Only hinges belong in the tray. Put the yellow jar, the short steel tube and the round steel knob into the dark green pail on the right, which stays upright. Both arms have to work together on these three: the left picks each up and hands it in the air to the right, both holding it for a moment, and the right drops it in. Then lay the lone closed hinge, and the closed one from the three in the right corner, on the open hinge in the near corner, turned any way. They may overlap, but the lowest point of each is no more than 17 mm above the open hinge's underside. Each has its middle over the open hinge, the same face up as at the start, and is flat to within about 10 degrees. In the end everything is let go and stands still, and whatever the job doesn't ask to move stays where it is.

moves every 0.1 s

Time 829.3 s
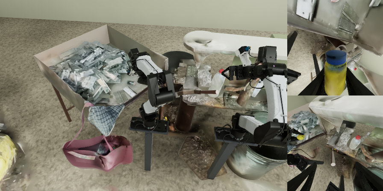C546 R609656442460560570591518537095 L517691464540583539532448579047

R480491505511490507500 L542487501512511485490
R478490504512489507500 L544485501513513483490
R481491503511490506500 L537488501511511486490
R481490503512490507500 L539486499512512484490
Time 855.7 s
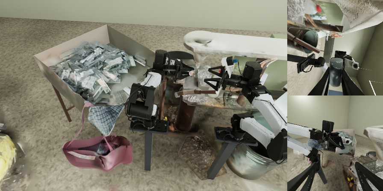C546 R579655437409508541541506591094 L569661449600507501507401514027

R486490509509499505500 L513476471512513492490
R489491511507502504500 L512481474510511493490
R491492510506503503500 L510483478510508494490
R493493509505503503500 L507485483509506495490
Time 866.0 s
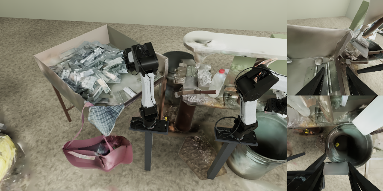C546 R672703417504592539598505480055 L521697503579545543556478420053

R513541489489503505490 L481517522507503509500
R508534491491503505490 L484515517506503507500
R509534492491503503490 L487518517506503507500
R507533494491503502490 L490520517505503507500
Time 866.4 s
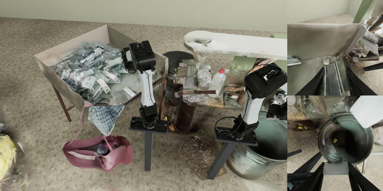C546 R678713413504596529597503478055 L518701509576547544555488417053

R505535495491503504490 L491523518505502506500
R503532496492503504490 L493521516504502506500
R501526496494503503490 L495518513503502505500
R498523497495502503490 L497515511503502503500
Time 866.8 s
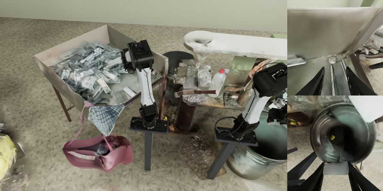C546 R682722412505598521597500477055 L515706513574550545554495416053

R495520498496502504490 L498514508502501502500
R494518499496502505490 L500514504
R492516500497502505490 L501514503
R490516500497502506490 L503514501
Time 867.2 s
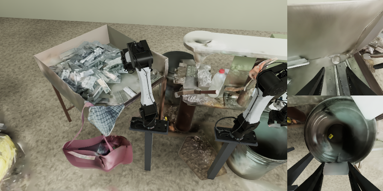C546 R684725411507598517597498476055 L514708516573549547554499416053

R489515500497502506490 L504516500497501500500
R489516499497502506490 L505517499497501500500
R487513499498501506490 L504516498496501499500
R486511499499501506490 L504514497496501499500
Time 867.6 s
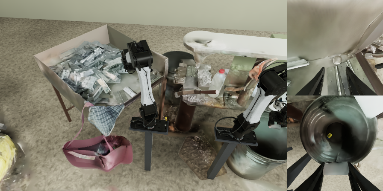C546 R686728411508599514597496476055 L515709517573550547554501416053

R485509500500501507490 L503512496496501499500
R484508501500501507490 L503511496496501499500
R484508501500501507490 L503510497496501499500
R484507501500501507490 L503510496496501499500
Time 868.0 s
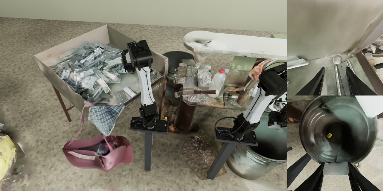C546 R685728411507599514597497476055 L515711517573550546554500416053

R485507500500501507490 L503509497497501499500
R488505500500501505490 L502505497
R492502501501501504490 L501502498
R495500501
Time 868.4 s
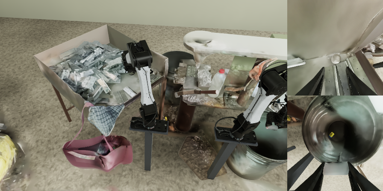C546 R683730411503599513597500475055 L515712516574550545553498415053

R498499502
hold
hold
hold
